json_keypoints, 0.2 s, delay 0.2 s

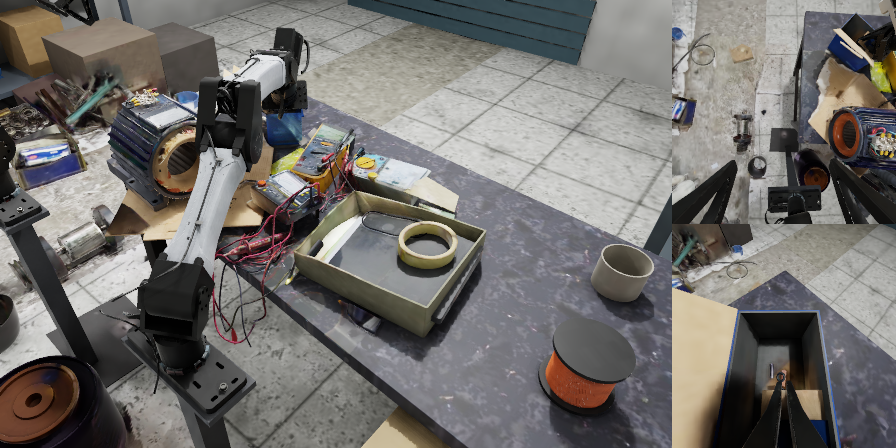R 581 60 61, 49 50 -71, 71 -70 0, 6. L 279 342 293, 45 -2 -89, -1 -100 2, 95. Camera -205 -760 635, 59 50 -64, 64 -76 0
{"right": {"points": [521.6, -0.2, 146.3, 571.3, 69.2, 61.0, 590.1, 50.6, 60.9]}, "left": {"points": [225.7, 343.9, 400.7, 278.4, 284.2, 294.3, 280.1, 398.8, 292.5]}}

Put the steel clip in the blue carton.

{"right": {"points": [521.0, 3.3, 154.9, 572.9, 73.4, 71.7, 589.1, 57.6, 71.5]}, "left": {"points": [225.6, 343.9, 400.8, 278.4, 284.1, 294.4, 280.1, 398.7, 292.6]}}
